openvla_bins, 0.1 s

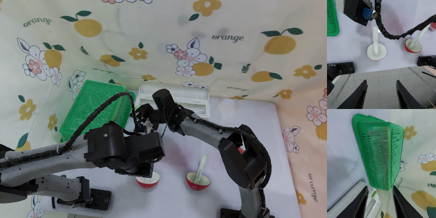R -114 40 837, -82 9 56, -50 -60 -63, 50. L -67 188 636, 18 45 87, 98 4 -21, 56. Camera 864, 0 -52 -86

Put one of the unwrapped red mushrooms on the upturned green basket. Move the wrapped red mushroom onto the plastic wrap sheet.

135 129 128 118 134 138 137 128 128 128 128 128 128 151
